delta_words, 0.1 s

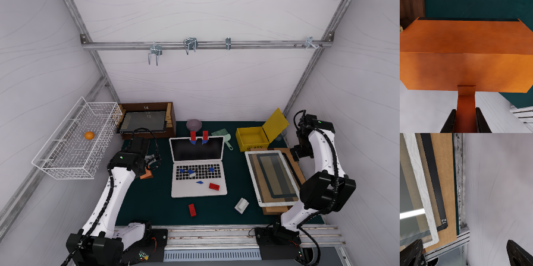R 521 667 424, 46 89 -1, 89 -46 0, 92. L -318 669 382, -48 79 39, 33 57 -75, 22. Camera 890, 0 75 66, 100 0 0

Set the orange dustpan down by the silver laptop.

R right 0 close 1 L left 6 up 15 away 2 tipnear 7 cw 7 tipleft 11 close 22
